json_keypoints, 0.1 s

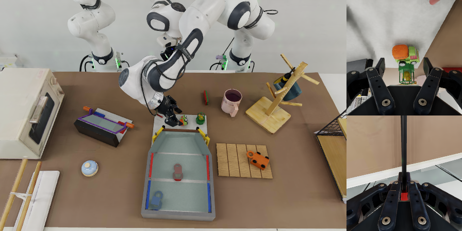R 120 -6 33, 2 -9 -100, -21 -97 9, 9. L 481 38 48, -1 63 -77, -100 -2 0, 67. Camera 1060 -9 886, -58 1 -82, 1 100 1
{"right": {"points": [118.1, 5.4, 152.2, 123.5, 8.5, 31.5, 117.4, -19.8, 34.0]}, "left": {"points": [482.6, -38.3, 140.4, 437.3, 36.9, 47.7, 524.3, 38.7, 47.5]}}

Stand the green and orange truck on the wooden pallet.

{"right": {"points": [118.0, 5.5, 152.1, 122.5, 4.1, 31.8, 118.4, -15.4, 33.5]}, "left": {"points": [478.4, -28.5, 126.0, 434.2, 46.5, 32.7, 521.0, 47.7, 33.0]}}
